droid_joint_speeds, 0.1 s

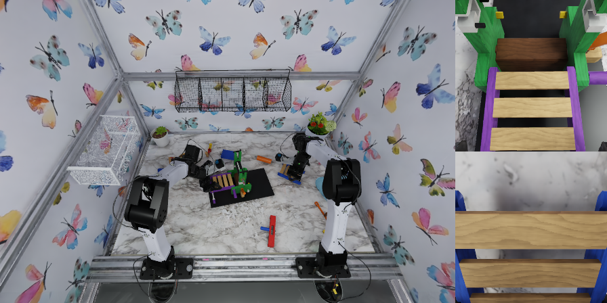R joints 3 126 99 -62 1 -57, 420 -280 34, 2 1 -100, 87 -50 1, 83. L joints -13 104 67 -31 41 56, 356 114 89, 13 -70 -70, -98 -20 2, 94. Camera -117 68 881, 63 0 -78, -1 -100 0

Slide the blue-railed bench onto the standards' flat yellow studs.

[0.00, 0.00, -0.02, 0.02, 0.00, 0.00, 0.56, 0.00, 0.00, 0.00, 0.00, 0.00, 0.00, 0.00]
